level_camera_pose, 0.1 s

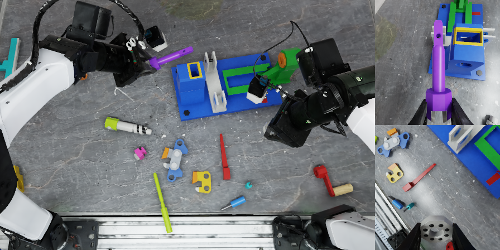R 195 664 217, -32 95 4, 55 16 82, 39. L -84 682 380, 63 72 28, 31 9 -95, 29. Camera 815, 1 95 32, 100 -1 0
R549666304468595504555516582039 L479671345563572528531509405029

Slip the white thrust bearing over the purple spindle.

R545657309454589502549524584000 L488663343573562528526512404000
